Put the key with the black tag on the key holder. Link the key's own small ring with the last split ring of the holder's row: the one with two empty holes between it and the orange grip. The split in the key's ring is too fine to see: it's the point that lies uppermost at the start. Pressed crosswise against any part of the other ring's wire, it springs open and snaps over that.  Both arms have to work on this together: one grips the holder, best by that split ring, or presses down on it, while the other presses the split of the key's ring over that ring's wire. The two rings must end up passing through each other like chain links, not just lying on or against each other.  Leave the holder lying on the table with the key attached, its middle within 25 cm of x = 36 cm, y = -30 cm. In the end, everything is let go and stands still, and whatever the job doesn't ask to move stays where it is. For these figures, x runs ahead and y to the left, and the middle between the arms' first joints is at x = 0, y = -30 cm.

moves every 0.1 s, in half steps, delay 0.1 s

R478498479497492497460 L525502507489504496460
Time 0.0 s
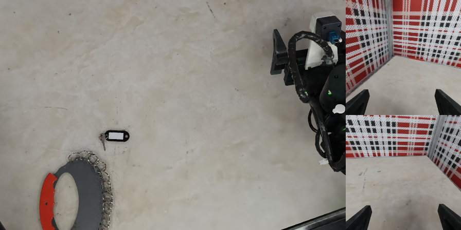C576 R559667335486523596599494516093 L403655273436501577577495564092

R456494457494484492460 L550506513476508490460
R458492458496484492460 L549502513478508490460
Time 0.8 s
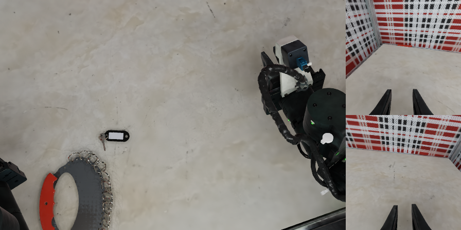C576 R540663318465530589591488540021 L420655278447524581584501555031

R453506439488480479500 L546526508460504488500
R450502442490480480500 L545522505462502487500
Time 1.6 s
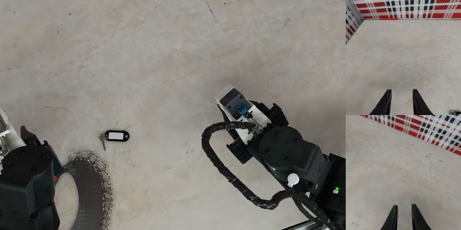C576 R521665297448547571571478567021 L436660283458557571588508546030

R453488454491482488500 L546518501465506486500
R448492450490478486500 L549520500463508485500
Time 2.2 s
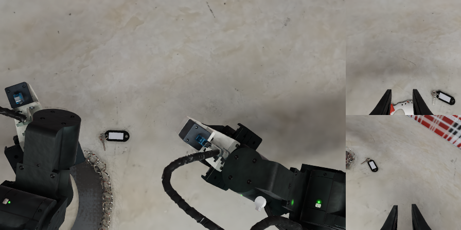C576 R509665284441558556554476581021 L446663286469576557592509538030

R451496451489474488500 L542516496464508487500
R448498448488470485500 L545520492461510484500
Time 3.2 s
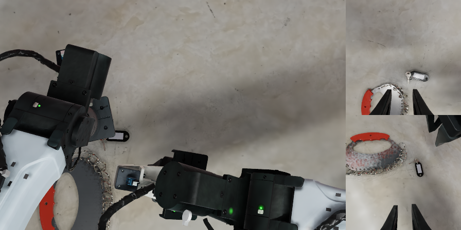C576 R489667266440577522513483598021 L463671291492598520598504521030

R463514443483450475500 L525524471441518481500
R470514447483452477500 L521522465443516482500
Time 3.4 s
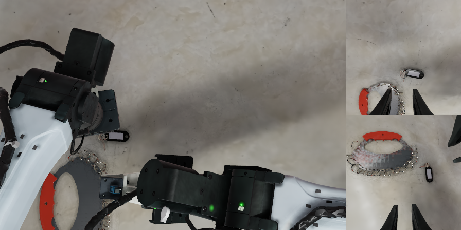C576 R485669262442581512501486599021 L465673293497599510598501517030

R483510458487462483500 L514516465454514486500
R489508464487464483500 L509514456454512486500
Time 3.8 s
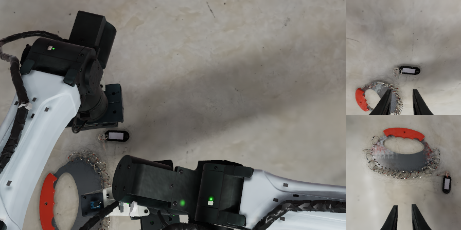C576 R481671257448586498483492598021 L467676293504600493599497512030

R495506479489476488500 L502508465465508492500
R499506485491480490500 L501506462467508493500
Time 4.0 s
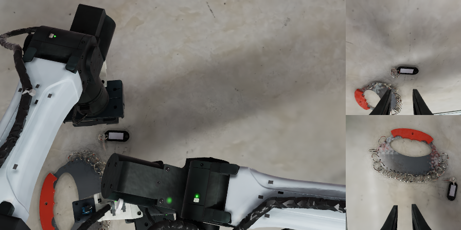C576 R480672256451587493477494597021 L468678293506599487599495509030

R498506487493484491500 L501504462468506493500
R494508487492484493500 L500506468469506491500
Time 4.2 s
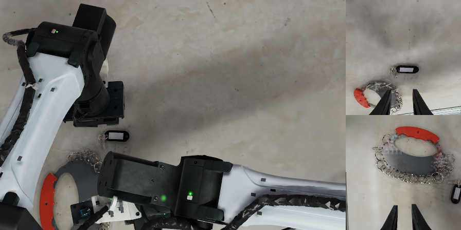C576 R480673255453588491473496596021 L468678292507598483600494508030

R493510489493484491500 L499510468469506491500
R495506490492488493500 L497506467470504494500
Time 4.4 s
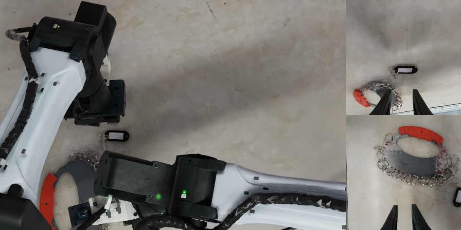C576 R479674254454588488470497595021 L469680292509598480599493507030

R498500493493490495500 L497500467476504496500
R502496494495494496500 L497494467480502497500
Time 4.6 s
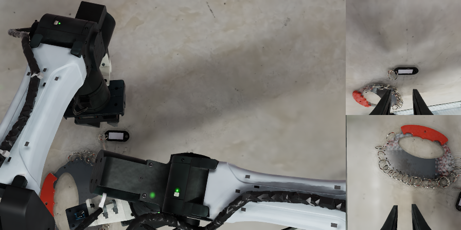C576 R479675254456589487469498595021 L469681292509597477599492506030

R501494496494496498500 L497492467482502498500
R499494496494496498500 L498492470484500498500
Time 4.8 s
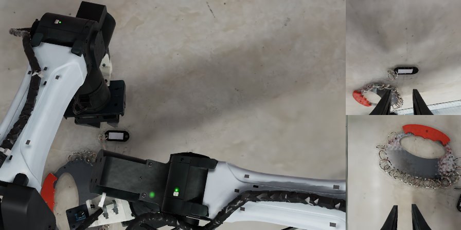C576 R479675254456589487468498595021 L469681292509597476599492506030

R499494497496496499500 L497492471484500498500
R501496498 L496494475485500499500
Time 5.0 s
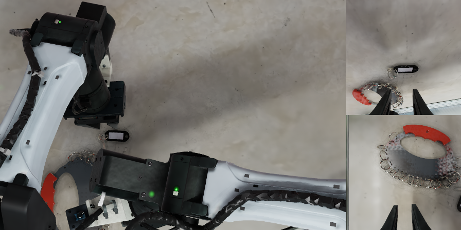C576 R478674254456589486467499595021 L469680291510596474599491506030

L497496480487500500500
L497500484492500499500
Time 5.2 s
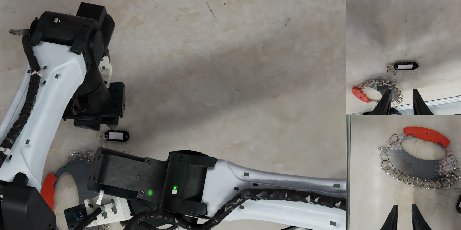C576 R479674254456589485467500594021 L468680289510595471599491506030

L499500491
L499500496
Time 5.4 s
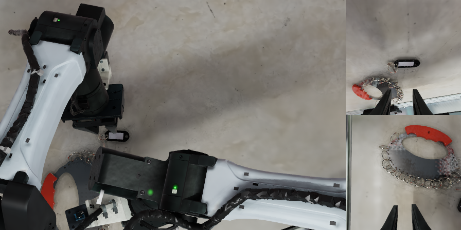C576 R479674253457589484466500594021 L468680289510595470599491506030

hold
hold
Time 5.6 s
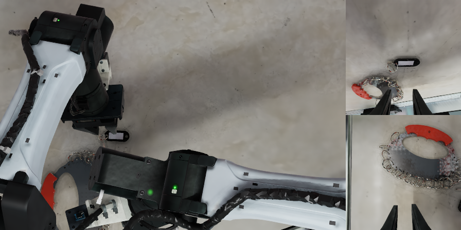C576 R479674253457589484466500594021 L468680288510595469599491506030

hold
L492516497
L486528497
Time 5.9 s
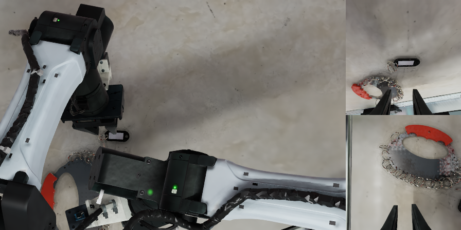C576 R479674253457589484466500594021 L468680288510595469599491506030

L484534498
L485528505
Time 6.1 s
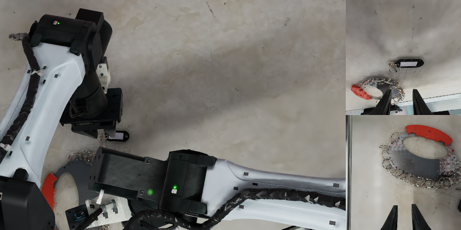C576 R479674253457589484466500594021 L467683286510594466599492507030

L490522509506502500500
L495518509506502500500
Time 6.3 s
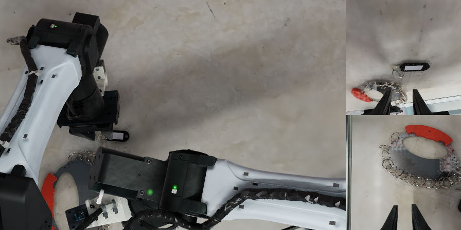C576 R479674253457589484466500594021 L465685286511594467599491507030

L497518509506502500500
L497520508
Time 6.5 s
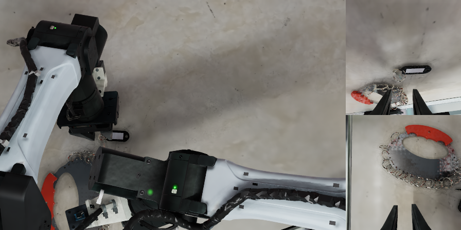C576 R479674253457589484466500594021 L465686287511594467599491507030

L495522507
L495522507
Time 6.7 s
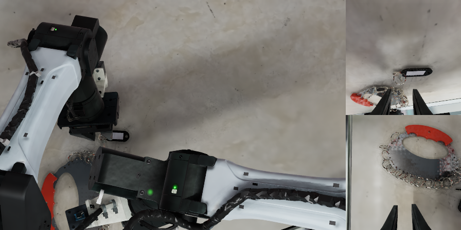C576 R479674253457589484466500594021 L465687287511594467599491507030

L498516506
L498512506
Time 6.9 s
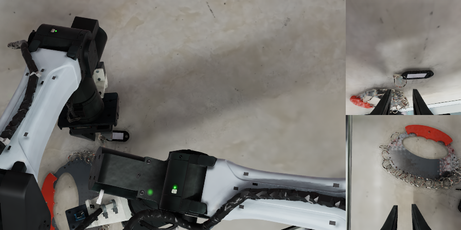C576 R479674253457589484466500594021 L465688287511594468599491507030

L498510506
L499508504
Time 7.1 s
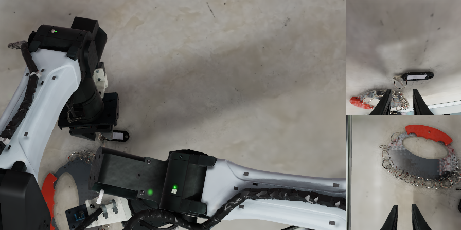C576 R479674253457589484466500594021 L465688287511594468599490506030

L499508504
L497508503
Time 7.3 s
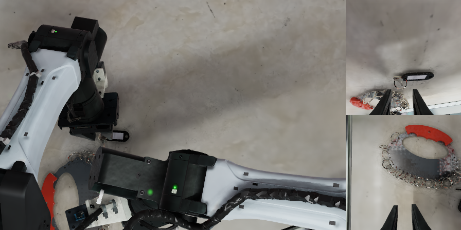C576 R479674253457589484466500594021 L465688287511594468599490506030

L497508501
L497506501
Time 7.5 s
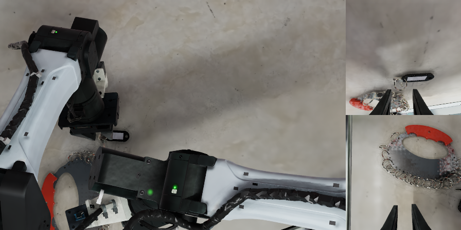C576 R479674253457589484466500594021 L465689287511594469599490506030

hold
hold
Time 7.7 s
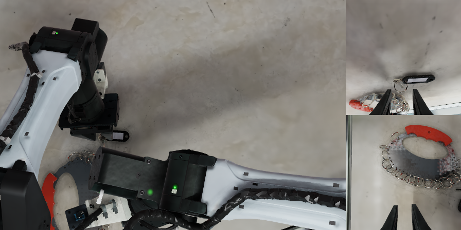C576 R479674253457589484466500594021 L465689287511594469599491506030

L497502503
L497506503
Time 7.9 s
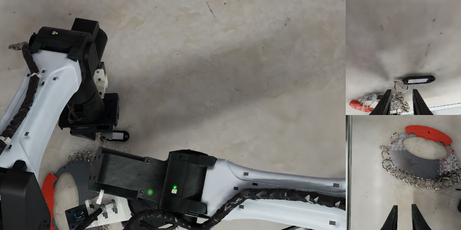C576 R479674253457589484466500594021 L465689288511595469599491506030

L499510504
L497514503
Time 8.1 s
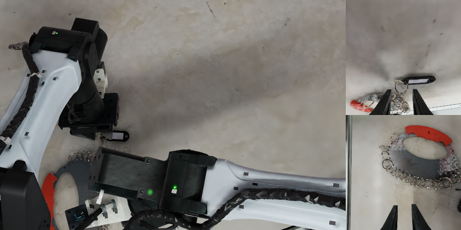C576 R479674253457589484466500594021 L465689288510595469599491506030

L497516501
L498518499
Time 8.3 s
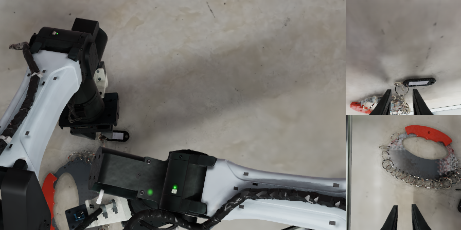C576 R479674253457589484466500594021 L465690288510595470599491506030

L499514497
L500510500
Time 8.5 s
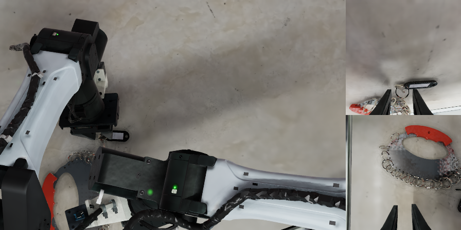C576 R479674253457589484466500594021 L465691288510595470599491506030

L500506500
L500504500
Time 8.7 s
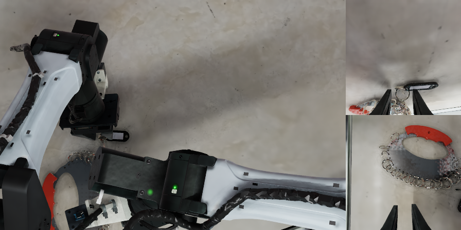C576 R479674253457589484466500594021 L465692288510595469599491506030

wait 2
L500504500
L500504500
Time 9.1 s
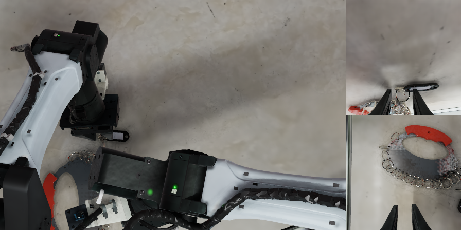C576 R479674253457589484466500594021 L465692288510595469599491506030

hold
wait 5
L500502500500500500470
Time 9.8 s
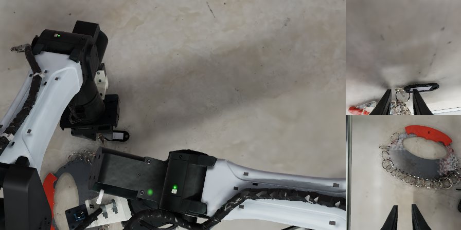C576 R479674253457589484466500594021 L465692288510595469599491506030

L500502500500500500470
L499504502499500502480
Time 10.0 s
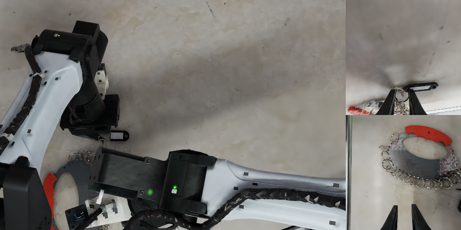C576 R479674253457589484466500594021 L465692288511594469599491506021

L497504501501500503480
L497504501501500503480
L497480501
L499454502
L497436501511506498490
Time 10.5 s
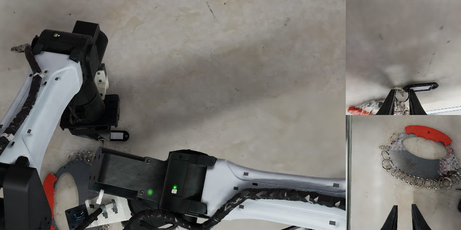C576 R479674253457589484466500594021 L464692288510595469599491506021

L496420501524510493490
L495414496536514489490
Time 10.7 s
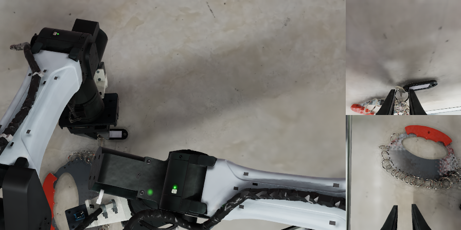C576 R479674253457589484466500594021 L464690288510595470600491504021

L494408500548516485490
L492416512555518481490
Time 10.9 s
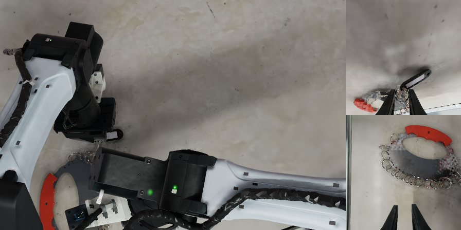C576 R479674253457589484466500594021 L463685285511597477599489500021

L492428518558520480490
L492442518558522480490
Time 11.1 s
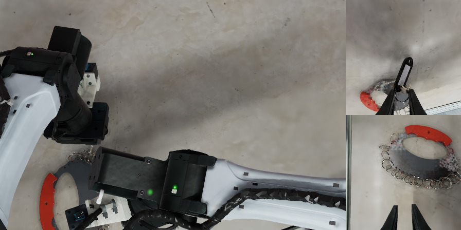C576 R479674253457589484466500594021 L461681284513598488599486495021

L492444518560524481490
R474510491 L490444518562524479490
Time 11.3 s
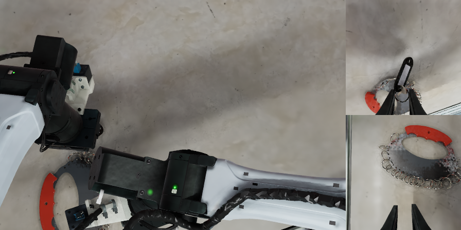C576 R479674253457589484466500594021 L459679283516599497598484489021

R447520481 L488442521563524478490
R449520482 L497448527551520482490
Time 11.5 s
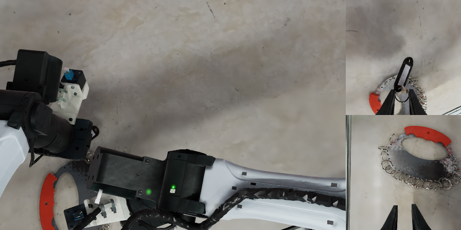C576 R476675254456589485467500594021 L456678281520598507597482483021

R448530473498502499500 L498452529548520483490
R446534473 L498454525548520483490
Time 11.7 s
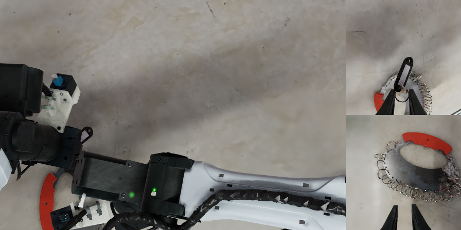C576 R472678252457589484466500594021 L455676282523596514596481478021

R435536473 L493456513546518484490
R441544475500504500500 L483450511553520482490
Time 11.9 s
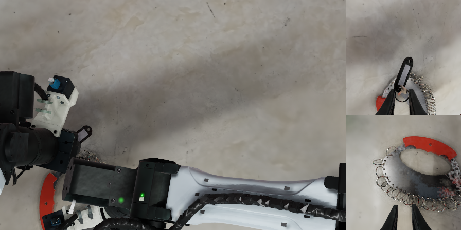C576 R467681250457589484467500594021 L453677280526595519595479475021

R450548478 L480446514562524481490
R464542483 L474450508566526481490
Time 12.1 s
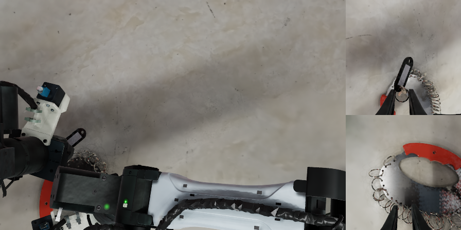C576 R463685249458589485467501594021 L450676278529592527593479471021

R475534487 L471448509568530481490
R488524492 L471448511570532482490
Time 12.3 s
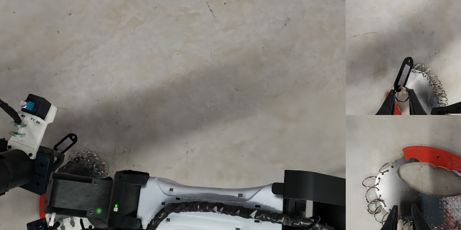C576 R461689248458590485468501595021 L445677275534587535591478466021

R496516494 L471448511574534483490
R501514496 L470450507574534483490
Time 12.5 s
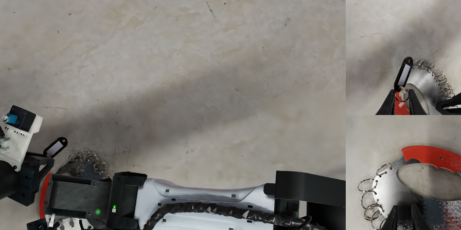C576 R460689248457589485468500595021 L441677274539581543589478461021

R510520495 L473450505575536486490
R515524495 L487446514563532490490
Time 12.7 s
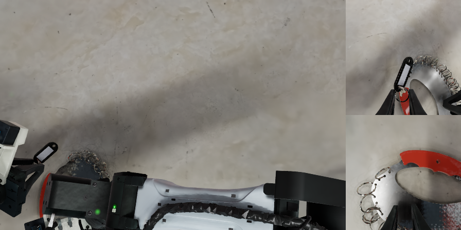C576 R459689248455588486468499595021 L437677272544574551587479455021

R515522493 L493448514562530492490
R513516494 L494454511558528493490
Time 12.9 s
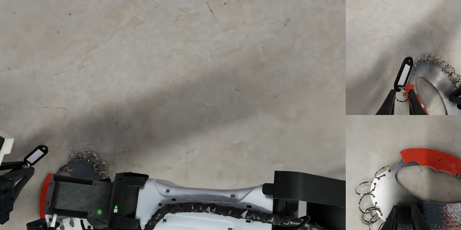C576 R460690248456588486468499595021 L434675272547568556584483449021

R513516494 L490464503552526491490
R513516492 L494466504542522494490
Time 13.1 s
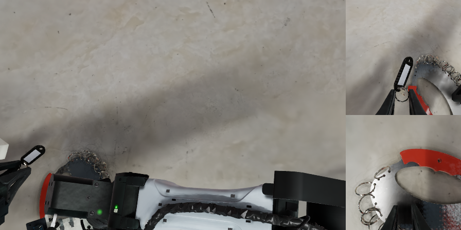C576 R460690248455588486468499595021 L432676271551562560582485445021

R511512493 L499462508542522496490
R510510497 L502462507540520495490
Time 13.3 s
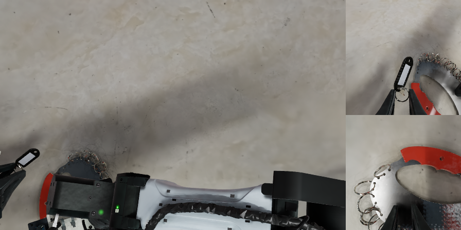C576 R460691248455588486468499595021 L431676270553558562580488442021

R510510497 L498466506538518494490
R510508495 L497468503536516494490
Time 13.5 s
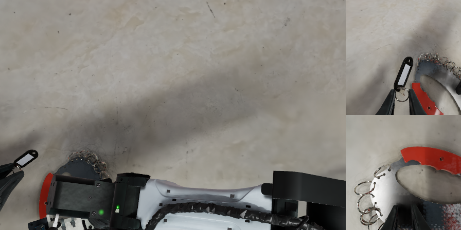C576 R460691248455588486468499595021 L430676270555554563579490440021

R512508496 L499466504536516494490
R512508496 L499466504534514493490
